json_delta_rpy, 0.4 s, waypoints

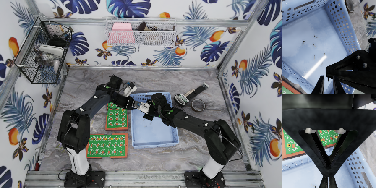R 350 28 129, 44 66 -61, 90 -30 33, 2. L 354 54 140, 0 -74 -67, -45 -60 66, 16. Camera -110 43 981, 55 -2 -84, 0 -100 2

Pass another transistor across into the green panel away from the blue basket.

{"right": {"grip": 0.00}, "left": {"position": {"x": 0.3, "y": -0.1, "z": 0.1}, "rotation": {"roll": 0.0, "pitch": -0.1, "yaw": 0.0}, "grip": 0.06}}
